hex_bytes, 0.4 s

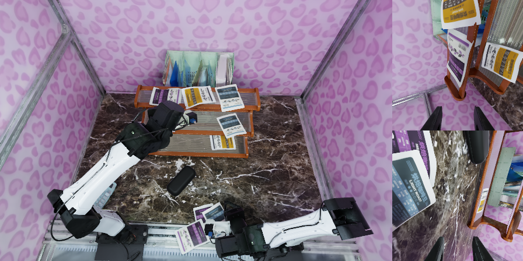R 118 880 193, -24 58 78, -18 -82 55, 34. L -125 609 449, -12 51 85, 7 86 -50, 36. Camera 973, -1 85 53, 100 1 0

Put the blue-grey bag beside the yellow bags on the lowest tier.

8DC6A85C78139677289FD8017FF8028028048009A3
